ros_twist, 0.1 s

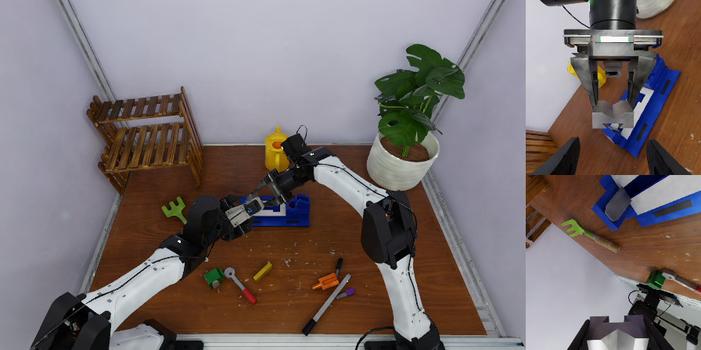R 386 68 152, -17 80 -57, -65 -53 -54, 44. L 333 103 183, 73 -53 -43, -68 -50 -54, 62. Camera -108 43 882, 63 1 -78, 0 -100 -1

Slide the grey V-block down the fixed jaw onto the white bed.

right_twist: {linear: {x: 0.006, y: 0.004, z: 0.008}, angular: {x: 0.04, y: 0.00, z: -0.01}}
right_gripper: {position: 0.000}
left_twist: {linear: {x: -0.002, y: 0.002, z: -0.006}, angular: {x: -0.03, y: 0.00, z: 0.03}}
left_gripper: {position: 0.061}
